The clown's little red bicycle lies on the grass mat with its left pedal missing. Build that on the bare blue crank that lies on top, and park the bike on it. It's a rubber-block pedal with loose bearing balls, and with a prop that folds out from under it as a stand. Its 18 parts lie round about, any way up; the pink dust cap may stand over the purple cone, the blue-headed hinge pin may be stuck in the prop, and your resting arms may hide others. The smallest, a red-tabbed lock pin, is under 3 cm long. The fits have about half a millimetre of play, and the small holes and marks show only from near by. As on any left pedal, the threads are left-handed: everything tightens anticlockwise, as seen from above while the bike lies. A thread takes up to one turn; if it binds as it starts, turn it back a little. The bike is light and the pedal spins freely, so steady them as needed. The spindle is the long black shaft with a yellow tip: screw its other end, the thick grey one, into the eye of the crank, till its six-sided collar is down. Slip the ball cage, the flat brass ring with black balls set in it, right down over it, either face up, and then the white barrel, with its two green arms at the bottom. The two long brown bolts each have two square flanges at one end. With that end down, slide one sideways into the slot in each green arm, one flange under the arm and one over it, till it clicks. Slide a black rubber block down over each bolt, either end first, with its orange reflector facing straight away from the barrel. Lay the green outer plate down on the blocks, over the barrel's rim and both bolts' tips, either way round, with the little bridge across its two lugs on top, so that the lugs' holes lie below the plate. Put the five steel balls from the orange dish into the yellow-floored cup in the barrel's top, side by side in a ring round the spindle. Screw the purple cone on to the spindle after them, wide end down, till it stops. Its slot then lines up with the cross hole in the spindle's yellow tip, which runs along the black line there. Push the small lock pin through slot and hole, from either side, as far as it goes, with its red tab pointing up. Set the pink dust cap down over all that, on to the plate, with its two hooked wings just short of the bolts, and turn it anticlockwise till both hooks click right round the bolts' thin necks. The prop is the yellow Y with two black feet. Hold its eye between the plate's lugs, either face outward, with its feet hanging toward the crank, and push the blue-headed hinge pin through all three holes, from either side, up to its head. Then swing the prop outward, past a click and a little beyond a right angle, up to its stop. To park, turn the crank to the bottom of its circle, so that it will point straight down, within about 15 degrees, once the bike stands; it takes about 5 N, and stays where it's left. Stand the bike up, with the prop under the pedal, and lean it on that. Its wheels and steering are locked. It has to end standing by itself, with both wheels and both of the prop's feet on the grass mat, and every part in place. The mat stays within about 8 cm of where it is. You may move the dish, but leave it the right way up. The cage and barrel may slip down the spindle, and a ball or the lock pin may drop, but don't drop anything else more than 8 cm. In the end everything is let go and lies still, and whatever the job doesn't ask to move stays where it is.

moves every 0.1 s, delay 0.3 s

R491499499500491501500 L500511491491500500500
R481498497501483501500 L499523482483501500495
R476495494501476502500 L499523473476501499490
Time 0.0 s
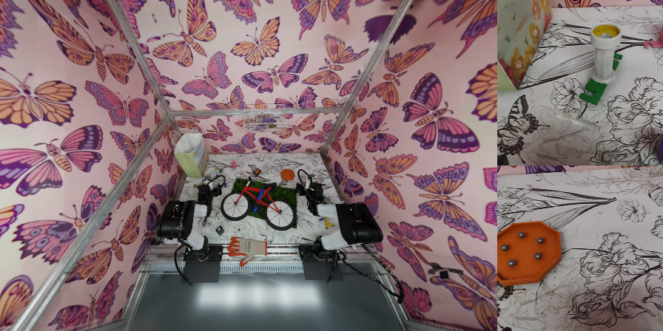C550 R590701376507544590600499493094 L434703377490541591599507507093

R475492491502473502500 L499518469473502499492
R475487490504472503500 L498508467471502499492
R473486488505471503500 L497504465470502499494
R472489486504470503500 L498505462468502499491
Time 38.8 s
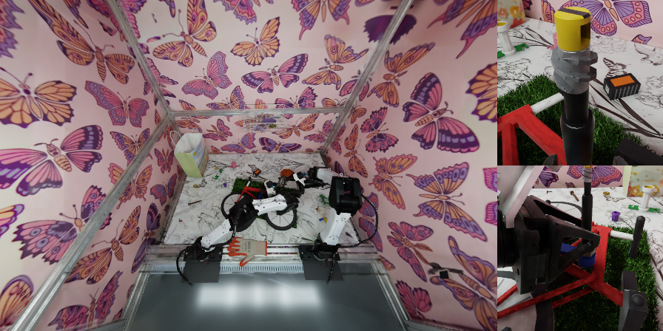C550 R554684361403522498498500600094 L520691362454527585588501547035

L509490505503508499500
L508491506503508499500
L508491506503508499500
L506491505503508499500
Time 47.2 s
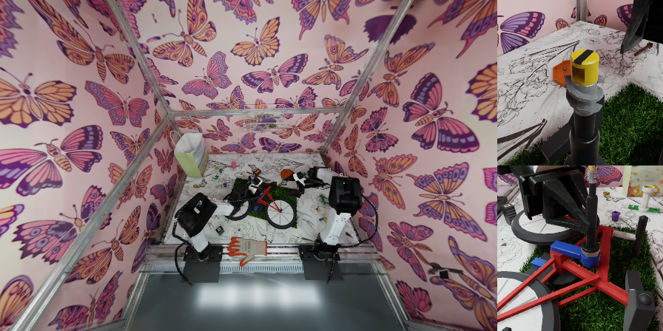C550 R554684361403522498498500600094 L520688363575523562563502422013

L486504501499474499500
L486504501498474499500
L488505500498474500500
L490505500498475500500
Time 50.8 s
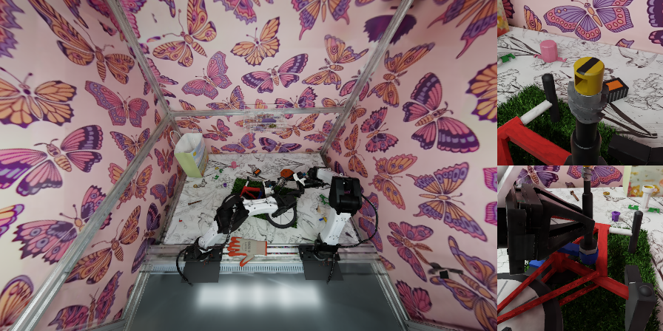C550 R554684361403522498498500600094 L519687362463525590593500538013

L500502500
L500503500
L500502500
L500502500
L500502500
L500502500499500500523
L500502500499500500523
L500502500499500500514
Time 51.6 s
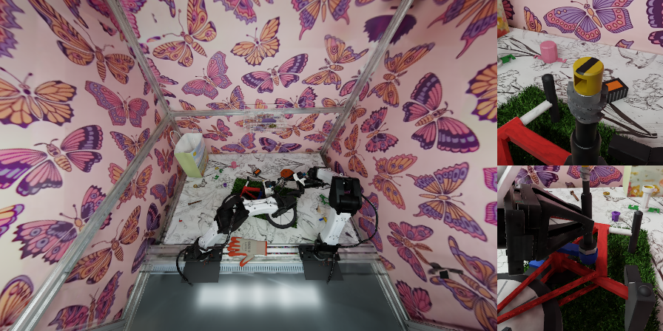C550 R554684361403522498498500600094 L519687362463525590593500538013

L500502501
L499502501
L500502501
L500502501
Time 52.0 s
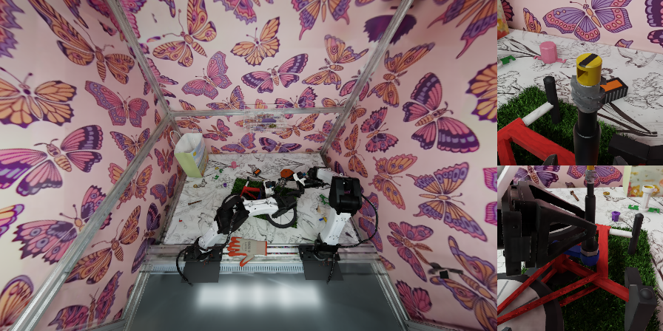C550 R554684361403522498498500600094 L519687361464525590593502537035

L501502501
L501502500
L501502500
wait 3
L500500497
L499499493499499500500
L500498491
L502497489
L503495488
L503493487
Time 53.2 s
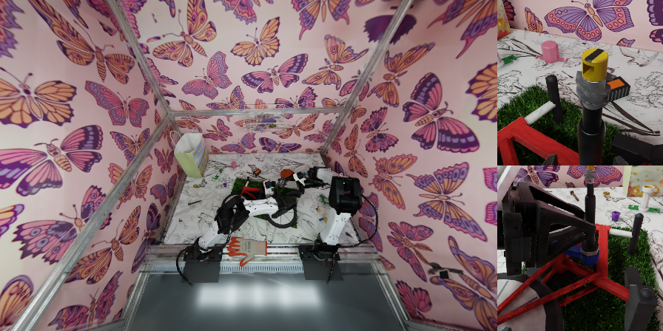C550 R554684361403522498498500600094 L518688361463525590593503538035

L502486489
L501478489501499501500
L501466492502500500500
L501458495503500499500
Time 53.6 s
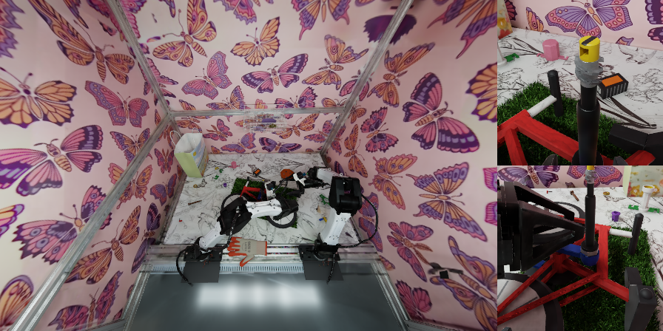C550 R554684361403522498498500600094 L520687357463525590593503537035

L500458497504500499500
L496452500505499498500
L491448503505499497500
L488446504506498497500
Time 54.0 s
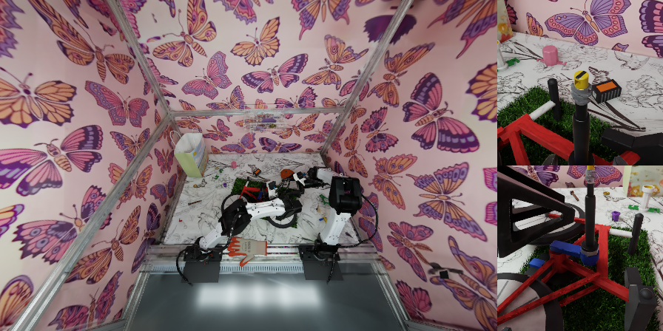C550 R554684361403522498498500600094 L522679355464525590593500537035

R495490502497501495500 L479447513504495494500
R490479504494502490500 L469445522503492491500
R486466504496502487500 L459458528501489492500
R484455504501501487500 L456470528499489494500
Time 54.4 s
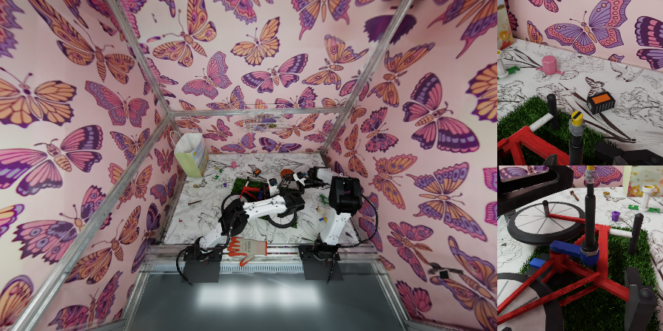C550 R554684361403522498498500600094 L523671355464524590593497538035

R485452504503501487500 L459482525497490495500
R489465503502502490500 L471487516497494496500
R489468502501502490500 L470492515496494496500
R489466502501502489500 L467494515496493496500
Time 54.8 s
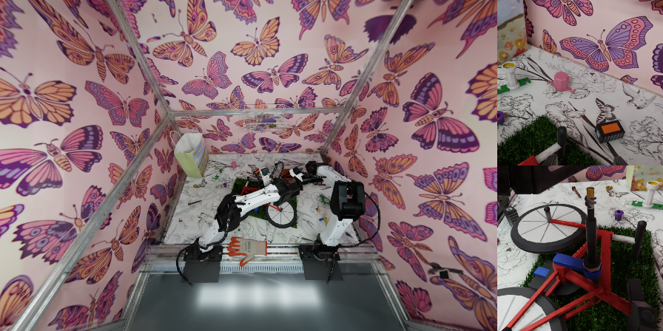C550 R549674361405531496497503600094 L513661365455526586587490548035

R486458503503501489500 L462495518496491496500
R489462501504501491500 L467494515497493496500
R495476498502502493500 L466494514497493495500
R499488497499502496500 L465496513496493495500
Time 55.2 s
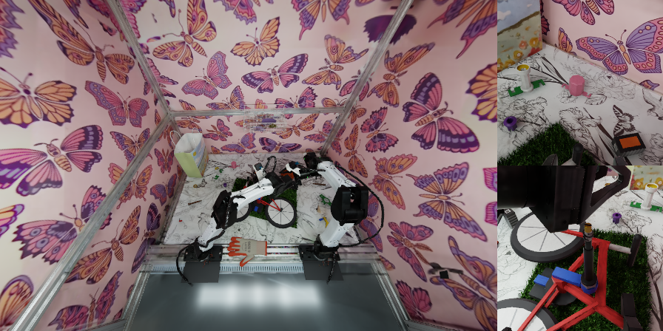C550 R544664362408540496497502600094 L504663371449530580583492556035

R501494498500502497500 L461497516496491495500
R501493500502502498500 L468494512498493495500
R501493501503501499500 L466494511498493495500
R500493501504501499500 L465495509498494495500
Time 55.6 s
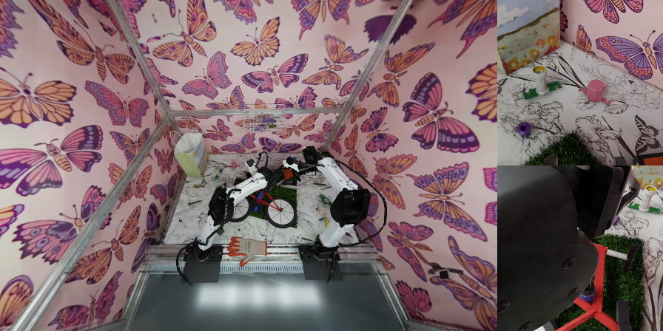C550 R542658362411545497497501600094 L495665376443533575578494562035

R500492501504501499500 L460495511497492494500
R500493501504500499500 L468492509499494495500
R500495501 L467493508499494494500
R500498502 L466495506498494494500
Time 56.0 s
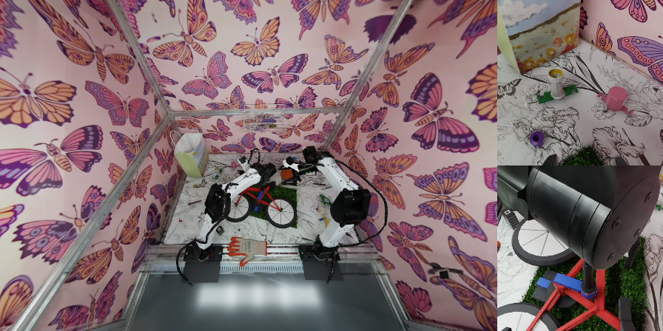C550 R542658362411546497498503600094 L483668381436538567571497570035

L459495507498492494500
L467492506500494494500
L465493505500494494500
L465495503499494494500
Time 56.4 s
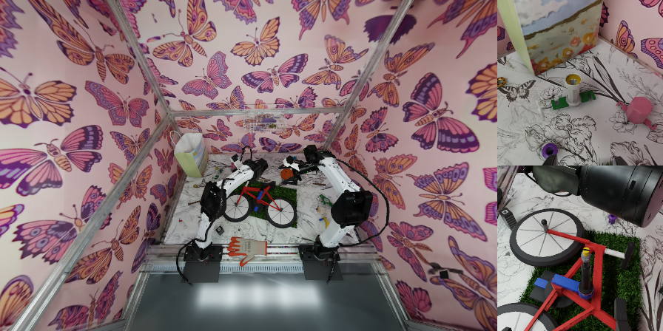C550 R542656362412547498498500600094 L474670384432541561566498575035

L460495505499493494500
L468493504500494495500
R499502500 L466494502500494494500
R500502500 L466494500501494494500
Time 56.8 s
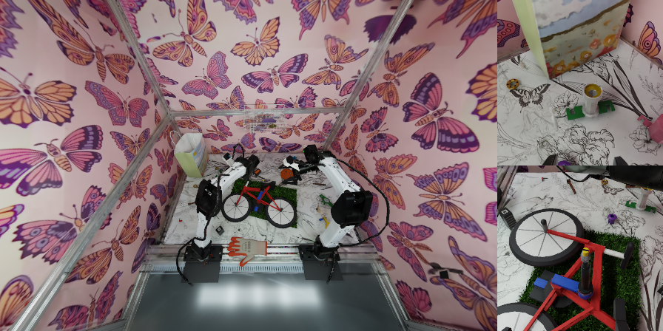C550 R542656362412547499498500600094 L461672387428546552558500581035

R500502500 L459496499500493494500
R500502500 L468493500501495494500
R500502500 L467493500502495494500
R500502501 L467494498502495494500
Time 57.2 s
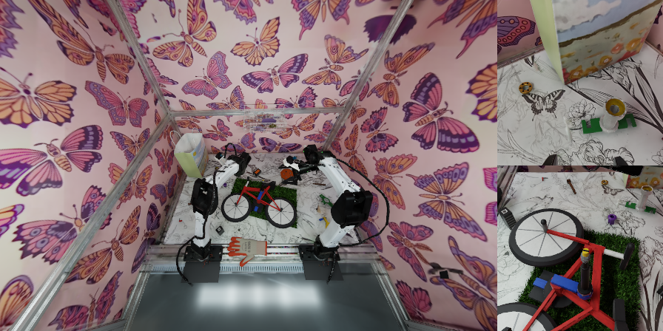C550 R542656362412547499498499600094 L450674388425550544551501586035

R500502500 L460495497501493494500
R500502500 L468492498502495494500
R500502500 L467493498503495494500
R500502500 L468495496503495494500
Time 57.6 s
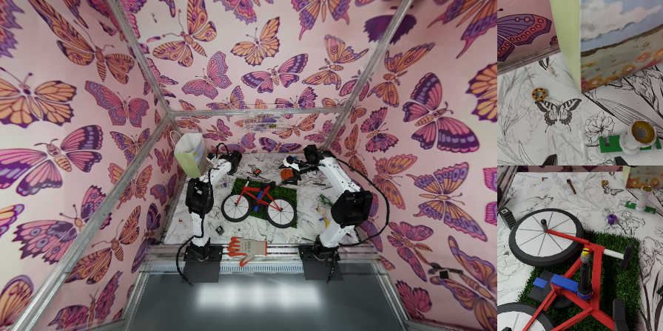C550 R542656362412547499498499600094 L439677388424553537544502590035

R500502500 L462497495503494494500
R500502500 L470494497504495495500
L472501498505495496506
L474506499506496496506
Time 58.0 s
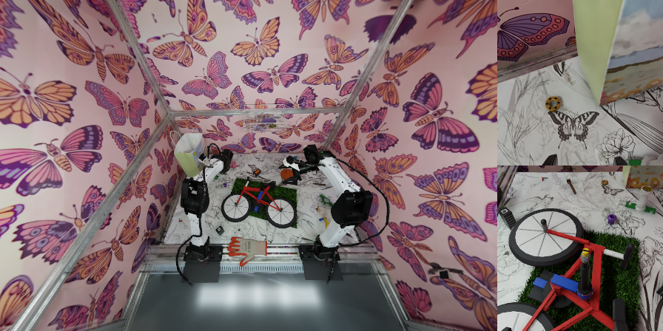C550 R542656362412547499498499600094 L427679388423557529537503593035

L470513499506495496500
L475507501507496496500
L481511503507497497507
L490519504507499498507
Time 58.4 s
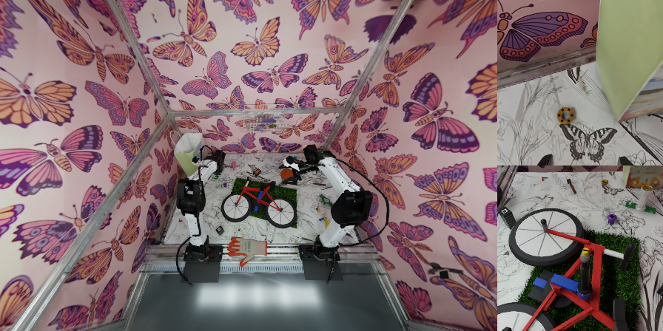C550 R542656362412547498498499600094 L419683386423559524532503595040

L492528502505499498505
L494525503504499499500
L494523504504499499508
L496522503504499499507
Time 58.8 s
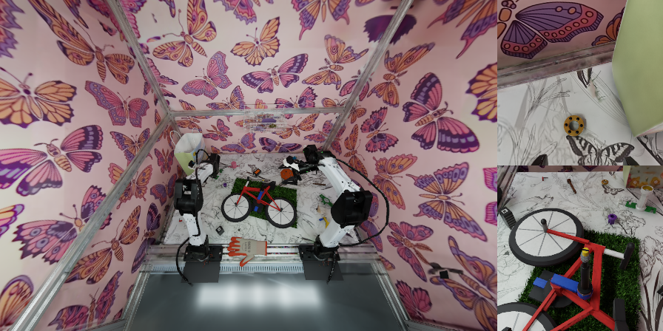C550 R542656362412547498498499600094 L411692384423561520527502596047

L497522500
L497519501502500499500
L497515502
L497512502
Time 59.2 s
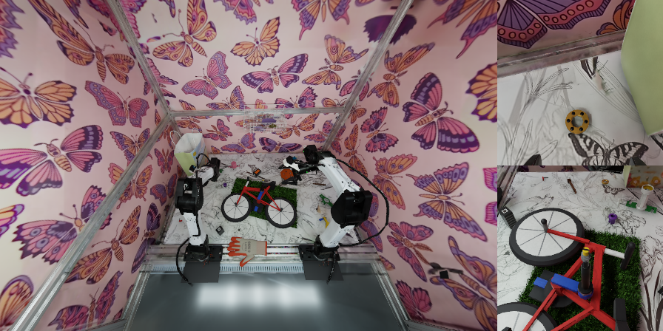C550 R542657362412547498498500600094 L410700383423561520526502597054

L497510501
L497510501
L497510501
L497510500
